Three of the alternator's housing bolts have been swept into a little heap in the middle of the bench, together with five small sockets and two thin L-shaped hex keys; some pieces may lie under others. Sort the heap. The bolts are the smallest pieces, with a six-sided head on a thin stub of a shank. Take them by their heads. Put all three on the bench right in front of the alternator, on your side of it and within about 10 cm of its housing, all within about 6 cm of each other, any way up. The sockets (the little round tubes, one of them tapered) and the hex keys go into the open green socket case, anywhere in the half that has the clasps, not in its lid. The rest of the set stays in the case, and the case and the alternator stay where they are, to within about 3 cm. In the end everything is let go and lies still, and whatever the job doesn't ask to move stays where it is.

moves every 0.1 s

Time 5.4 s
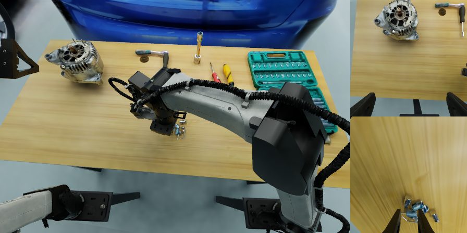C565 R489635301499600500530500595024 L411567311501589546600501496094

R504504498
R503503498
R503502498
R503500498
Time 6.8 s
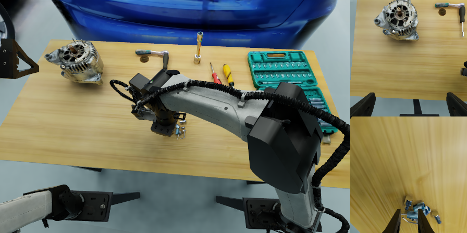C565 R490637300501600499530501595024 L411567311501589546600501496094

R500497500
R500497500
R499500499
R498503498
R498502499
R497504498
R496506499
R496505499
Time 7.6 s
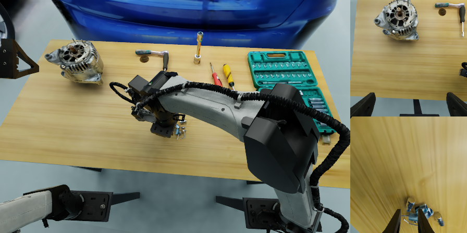C565 R490638299502600498530501595024 L411567311501589546600501496094

R497503500
R497501501
R497501502
R497501502
R497501502
R497501502
R497501502
R497501502
R497501502
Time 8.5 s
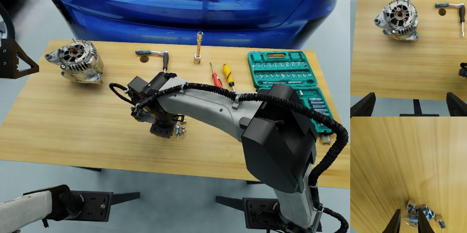C565 R489639299501600498530501595024 L411567311501589546600501496094

R498501501
hold
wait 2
R500503500
R500506500
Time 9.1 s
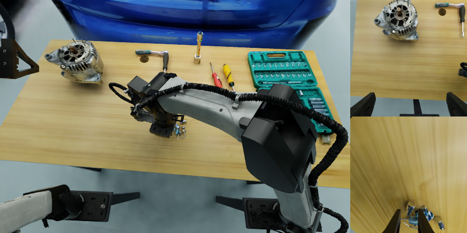C565 R489639300501600499530501595024 L411567311501589546600501496094

R500508500
R501510499
R502511498
R502510498
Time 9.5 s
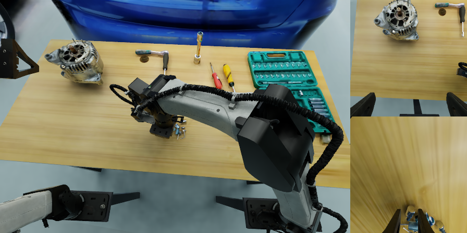C565 R489641300501600499530501595024 L411567311501589546600501496094

R501507499
R501505499
R501503499
R501502499
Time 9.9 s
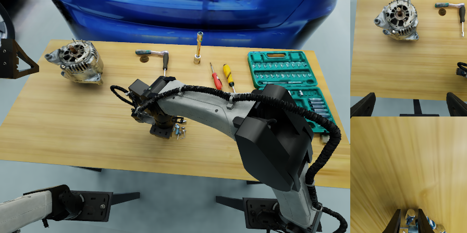C565 R488642300500600499530501595024 L411567311501589546600501496094

R502502499
R502502498
R502502498
R502502498
R502502498
R502502498
R502502499
hold
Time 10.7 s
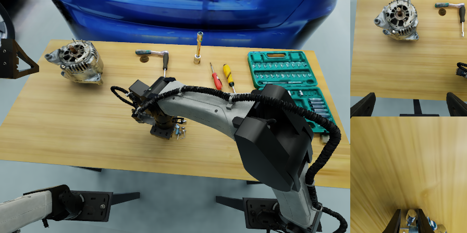C565 R489643299501600499530501595024 L411567311501589546600501496094

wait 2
R501500500500500500495
R500500500500500500495
R500500500500500500494
R500499500500500500494
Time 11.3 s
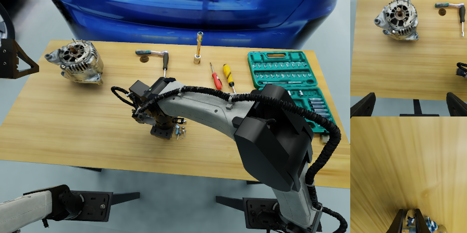C565 R489643299501600499530501595016 L411567311501589546600501496094

R500499500500500500494
R500499500500500500495
R500499500500500500495
R500499500500500500495
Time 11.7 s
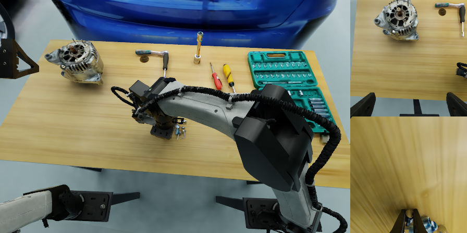C565 R489643299501600499530501595012 L411567311501589546600501496094

R500499500500500500495
R500499500500500500507
R501478500
R502456501
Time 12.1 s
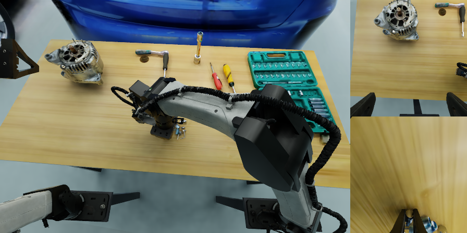C565 R489642299502600498531501595012 L411567311501589546600501496094

R512447502500499500500
R522442505
R537449505501498501500
R546454507501497502500
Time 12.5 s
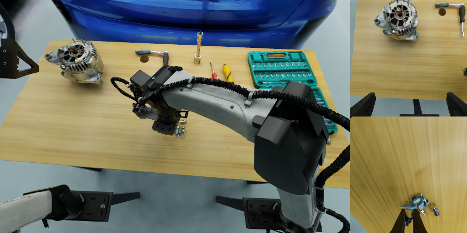C565 R494633300501600499531501595012 L411567311501589546600501496094

R552464506501496501500
R551472505500495500500
R549478505500494501500
R547480506501494502500
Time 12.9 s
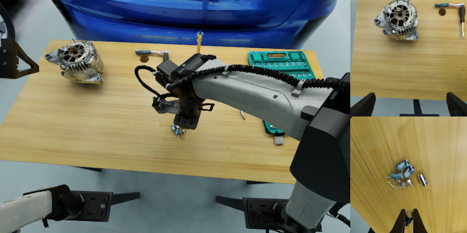C565 R510629302503600496530503595012 L411567311501589546600501496094

R546480507502494503500
R543480510504494504500
R540481512505493505500
R540482512505493504500
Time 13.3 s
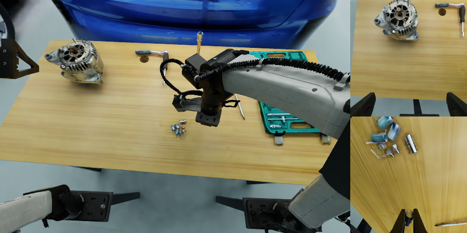C565 R525629304504600494529504596012 L411567311501589546600501496094

R541483513505493504500
R541483513505493504500
R542484512505493504500
R542484511505493504500
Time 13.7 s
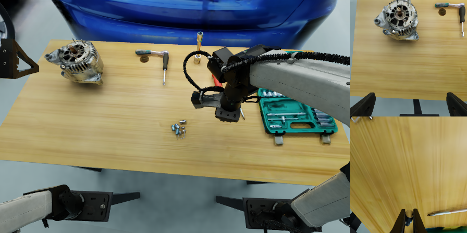C565 R540628307503600494527505596012 L411567311501589546600501496094

R542484511505492503500
R542484511505492503500
R542485510505492503500
R543486509505492502500
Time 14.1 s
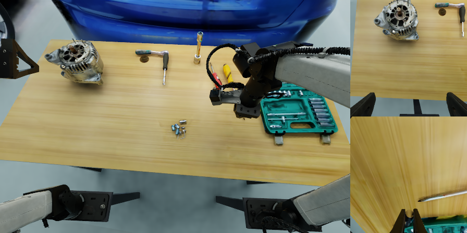C565 R554628310502600494525505597012 L411567311501589546600501496094

R543486509505492502500
R543485510505493502500
R543485510505493502500
R543485510505493501500
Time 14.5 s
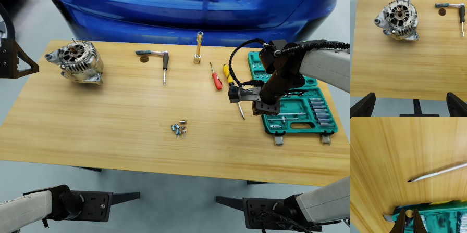C565 R568628312501600494524505597012 L411567311501589546600501496094

R543485511505493501500
R543486512505493501500
R543486514505493501500
R544486517505493501500
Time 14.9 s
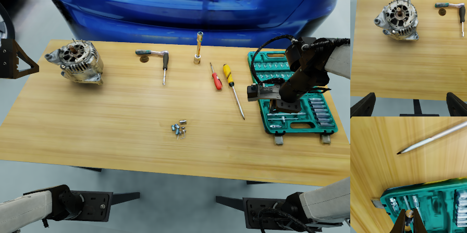C565 R583627314500600496523504597012 L411567311501589546600501496094

R544489517504493500500
R544491514503493500500
R544493512502493500500
R544493512502493500500
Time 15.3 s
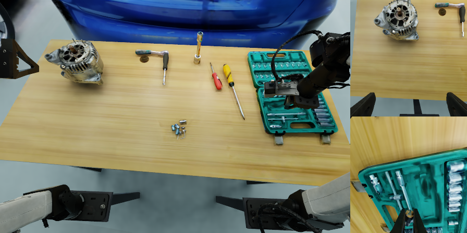C565 R597628318500600498521502598012 L411567311501589546600501496094

R544496511502494500500
R543499509501494500500
R529497506501494501500
R523503507501494501500
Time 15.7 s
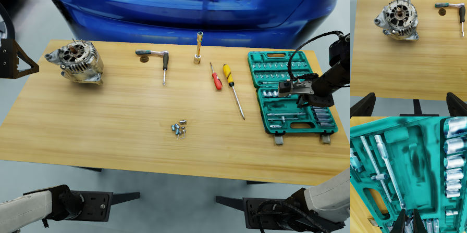C565 R609630320500600497520503598012 L411567311501589546600501496094

R518506506501495500500
R518509508502496500500
R515504508503497500500
R510502509504499499500
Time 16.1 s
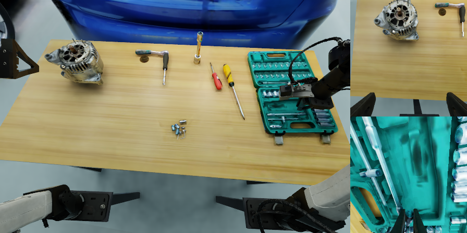C565 R612635320499600496517504598012 L411567311501589546600501496094

R504502509504500499500
R500504508503500500500
R499506505502501500500
R497508502
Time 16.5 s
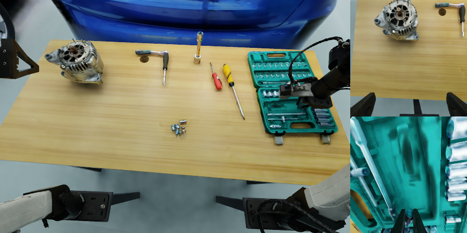C565 R613637322501600499518501598012 L411567311501589546600501496094

R495508501500502501500
R495508501
R495508502500503501500
R496505501
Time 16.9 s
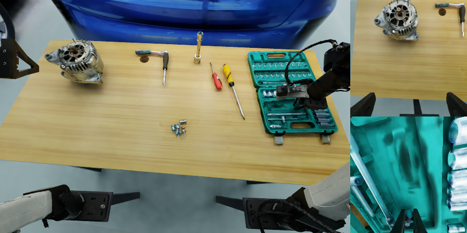C565 R612639323501600499519501598012 L411567311501589546600501496094

R497502500
R498500500
R498499499
R498499499
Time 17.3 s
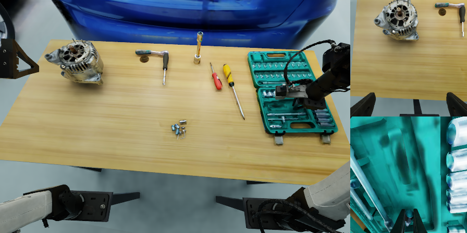C565 R612640323501600499521501598012 L411567311501589546600501496094

R498499498
R498499498
R498499498
R498499499
R498499499
R498499499
R498499499
R498499499
R498499499
R498499499
R498499499
R498499499
R498499499
R498499499
R498499499
R498499499
R498499499
R498499499
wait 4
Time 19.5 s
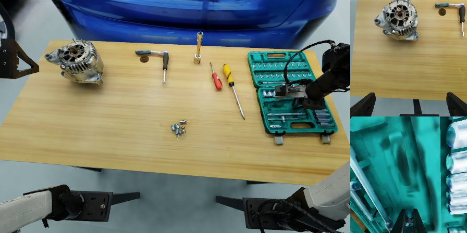C565 R611640323500600499521501598012 L411567311501589546600501496094

hold
hold
hold
hold
R501499500500500500514
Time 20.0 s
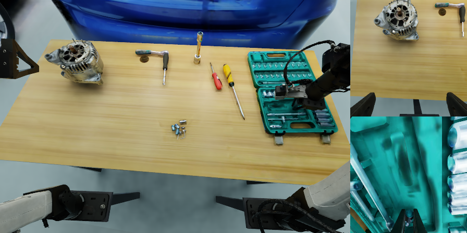C565 R611640323500600499521501598014 L411567311501589546600501496094

R501500500500500500510
hold
hold
hold
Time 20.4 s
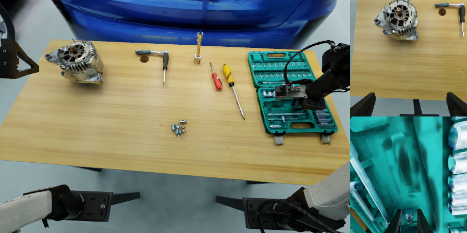C565 R611640322500600499521501598022 L411567311501589546600501496094

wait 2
R500478500
R499457500
R490448501501498499500
R481444503504496498500
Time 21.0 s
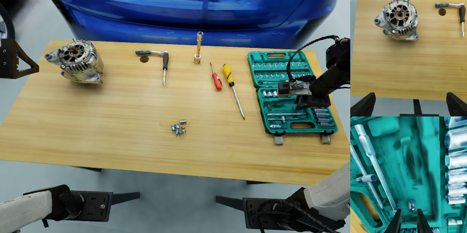C565 R610633322499600496520504598022 L411567311501589546600501496094

R469453499504495498500
R462464496502495499500
R460476495502496499500
R460484492501497499500
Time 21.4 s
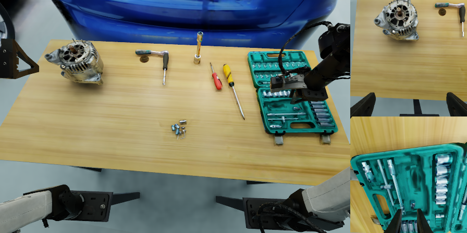C565 R597624321500600498512502599022 L411567311501589546600501496094

R459490490501497500500
R460491491502497499500
R460491493503497499500
R459491495503497499500
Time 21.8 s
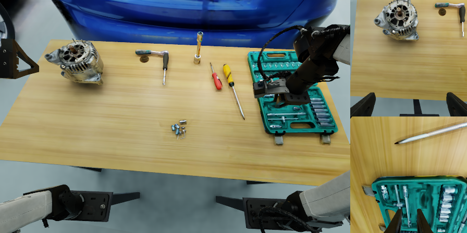C565 R583624317500600495505505600022 L411567311501589546600501496094

R460491497504498499500
R460492497504498500500
R461493496504498500500
R460493497505498500500
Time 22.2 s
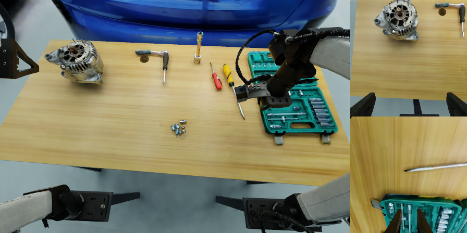C565 R569624315501600494499506600022 L411567311501589546600501496094

R459493498505498500500
R459493499505498500500
R459493500506498501500
R459493500506499501500
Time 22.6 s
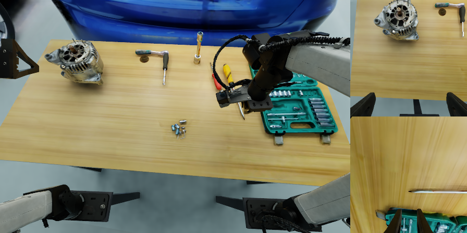C565 R555624312502600494493506600022 L411567311501589546600501496094

R458493501506499501500
R457493502506498501500
R456493504506498502500
R456493506506499502500
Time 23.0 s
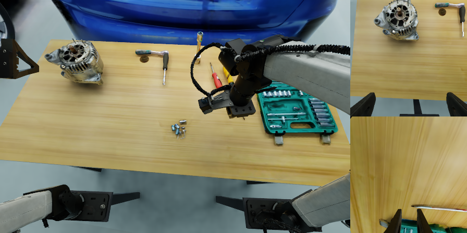C565 R541623308502600496488505599022 L411567311501589546600501496094

R455495508505499502500
R454498506503499501500
R454500504502499501500
R454499502502499501500
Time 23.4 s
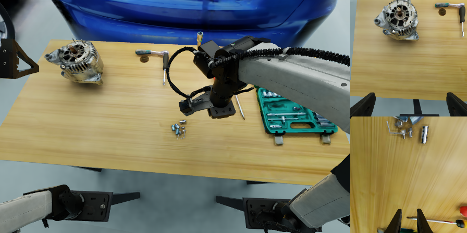C565 R527623308502600498483502599022 L411567311501589546600501496094

R455498501502499501500
R455498500502499501500
R455500500501499501500
R455501499501499501500
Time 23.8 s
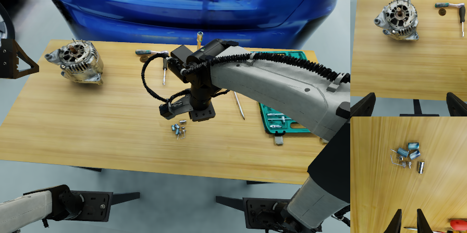C565 R513623306501600499479502598022 L411567311501589546600501496094

R455504499501498500500
R456506498501498500500
R470505501
R475510501501500500500
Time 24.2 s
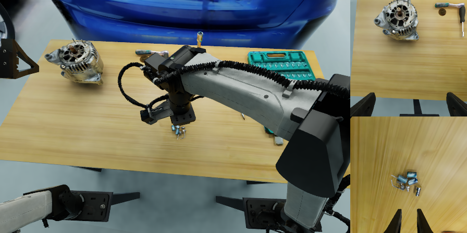C565 R501625304502600498475502597022 L411567311501589546600501496094

R479512503501500501500
R476514504
R479510504
R482510506503501502500
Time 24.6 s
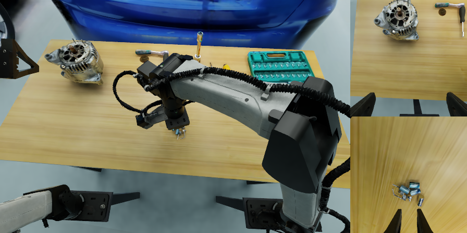C565 R497629302504600496474505597022 L411567311501589546600501496094

R486510509503502503500
R487512510504503503500
R486514510504502504500
R486515509504502504500
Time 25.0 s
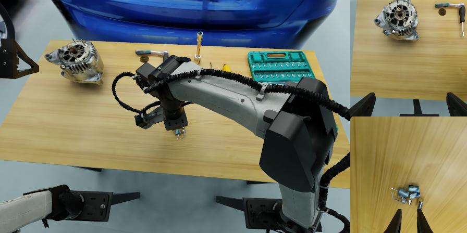C565 R496631302503600497476504597022 L411567311501589546600501496094

R488517507503502503500
R490519506503502502500
R490519506502502502500
R491516506502502502500
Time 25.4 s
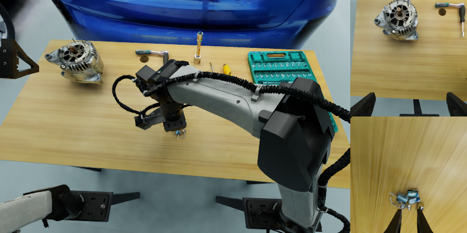C565 R495633302503600497478503598022 L411567311501589546600501496094

R491513507503501502500
R492510506503501502500
R492509506503500502500
R492509506503500502500
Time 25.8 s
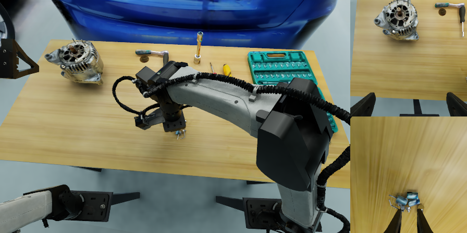C565 R495634302503600497479503598022 L411567311501589546600501496094

R492508506503500502500
R492508506502500502500
R493508506502500502500
R493508506502500502500
R493508506502500502500
R493508506502500502500
R493508506502500502500
R494508506
R495506504
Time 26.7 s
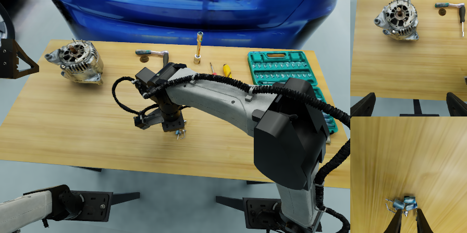C565 R494636303502600498479502598022 L411567311501589546600501496094

R497502503
R498500502
R498500501
R498500501
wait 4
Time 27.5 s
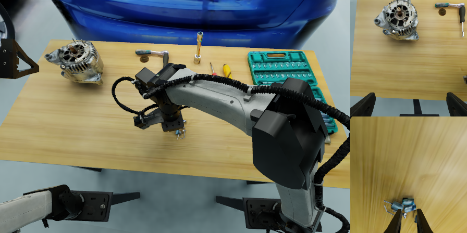C565 R493636303501600499479501598022 L411567311501589546600501496094

R499503500501500500510
R498506499501500500510
R498508498501500500505
R499510497
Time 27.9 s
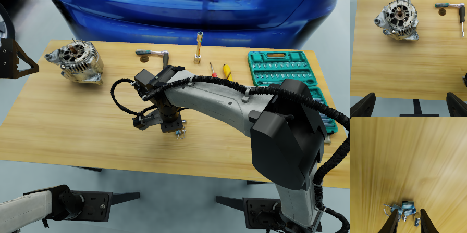C565 R492637303500600499479501598031 L411567311501589546600501496094

R501508498
R501505500
R501502501
R501501501
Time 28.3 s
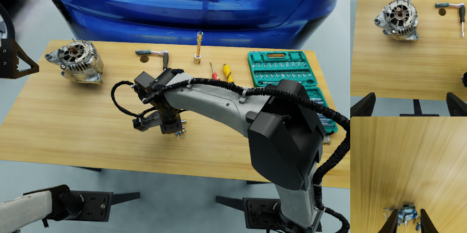C565 R492639302500600499479501598031 L411567311501589546600501496094

R502501501
R502501501
R502501501
R502501501
R502501501
R502501500
R502501500
R502501500
R502501500
R502501500
R502501500
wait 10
R505499507
R509500511
R509500511
R507500508
R505500506
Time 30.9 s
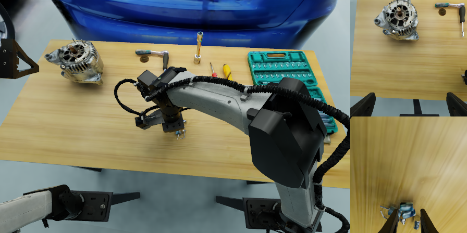C565 R494639304501600500480501598031 L411567311501589546600501496094

R500501500
R497502497
R496503495
R496503495
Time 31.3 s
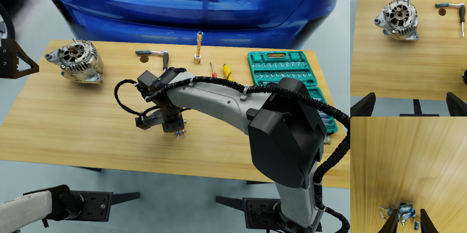C565 R494639304501600500480500598031 L411567311501589546600501496094

R496504496
R498506498
R499507500
R500509500
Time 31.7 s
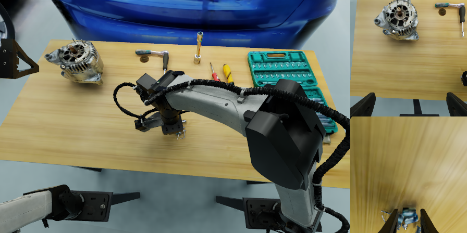C565 R493641303501600500479500598031 L411567311501589546600501496094

R499506501
R499504501
R499502501
hold
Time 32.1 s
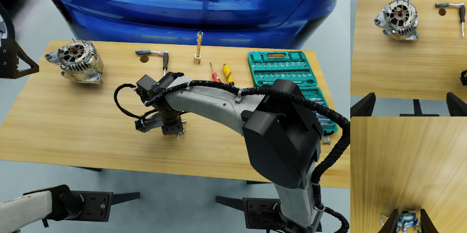C565 R493642303501600500479500598031 L411567311501589546600501496094

hold
hold
R500501500500500500495
R500501500500500500495
R500500500500500500494
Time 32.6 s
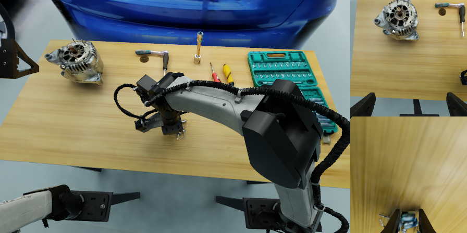C565 R493642303501600500479500598026 L411567311501589546600501496094

R500500500500500500494
R500500500500500500494
R500500500500500500494
R500500500500500500494
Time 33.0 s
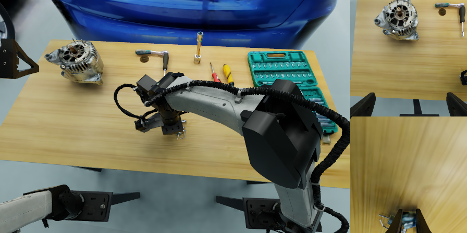C565 R493642303501600500479500598019 L411567311501589546600501496094

R501500500500500500494
R500500500500500500495
R501500500500500500495
R501479500500500500507
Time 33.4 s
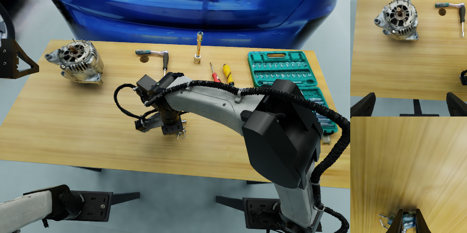C565 R493642303501600500479500598018 L411567311501589546600501496094

R502458500
R512449502500503500500
R521444504500506500500
R535449504500509500500
